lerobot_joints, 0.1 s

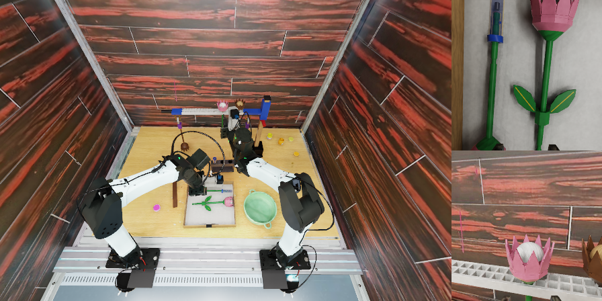R joints 30 101 70 40 14 -2, 496 -64 341, 95 27 15, 27 -96 0, 26. L joints -42 99 77 -53 11 42, 252 34 114, 6 -30 -95, -100 -8 -4, 29. Camera -112 -47 859, 63 -2 -78, 0 -100 2
{"right_j1.pos": 29.9, "right_j2.pos": 101.1, "right_j3.pos": 70.4, "right_j4.pos": 40.1, "right_j5.pos": 14.3, "right_j6.pos": -1.9, "right_grip.pos": 28, "left_j1.pos": -42.2, "left_j2.pos": 98.5, "left_j3.pos": 76.6, "left_j4.pos": -53.3, "left_j5.pos": 10.6, "left_j6.pos": 42.1, "left_grip.pos": 32}

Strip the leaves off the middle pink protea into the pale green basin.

{"right_j1.pos": 30.0, "right_j2.pos": 100.0, "right_j3.pos": 69.6, "right_j4.pos": 40.3, "right_j5.pos": 14.5, "right_j6.pos": -2.1, "right_grip.pos": 30, "left_j1.pos": -43.9, "left_j2.pos": 100.2, "left_j3.pos": 75.6, "left_j4.pos": -55.9, "left_j5.pos": 8.8, "left_j6.pos": 42.8, "left_grip.pos": 31}
